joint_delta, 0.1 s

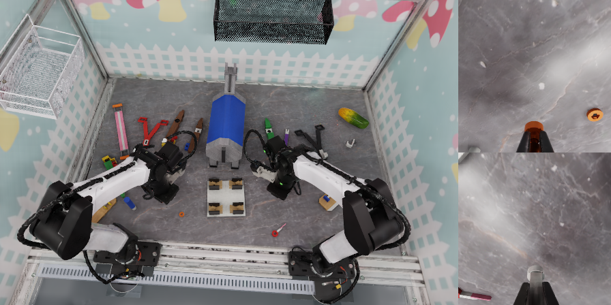R joints 32 88 55 -55 0 -26, 218 -171 56, 2 1 -100, 85 -53 1, 11. L joints -29 78 45 -57 0 1, 176 209 49, -1 1 -100, -49 -87 0, 7. Camera -145 -12 944, 49 2 -87, 6 -100 1

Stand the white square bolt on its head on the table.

R391565568494496425489 L587643644506504501493
